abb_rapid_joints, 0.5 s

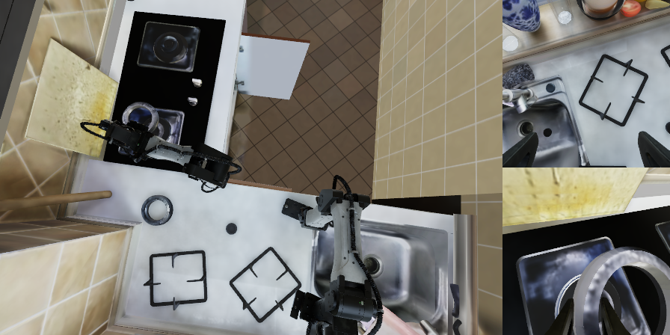R joints -88 62 37 -20 17 -6, -35 -541 147, -26 -68 -68, -96 8 27, 26. L joints 12 76 99 -83 5 12, 275 273 328, 50 2 -87, -2 -100 -3, 94. Camera 53 3 1070, -14 -6 -99, -38 92 0
T_ROB_R: MoveAbsJ [-87.8,62.1,36.9,-20.1,16.6,-5.9], vmax, fine, tool0;
T_ROB_R: g_MoveTo 25.8;
T_ROB_L: MoveAbsJ [11.9,75.9,98.9,-83.4,5.0,12.3], vmax, fine, tool0;
T_ROB_L: g_MoveTo 94.0;

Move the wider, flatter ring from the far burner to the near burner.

T_ROB_R: MoveAbsJ [-83.9,64.1,28.1,-14.4,19.0,-2.6], vmax, fine, tool0;
T_ROB_R: g_MoveTo 0.0;
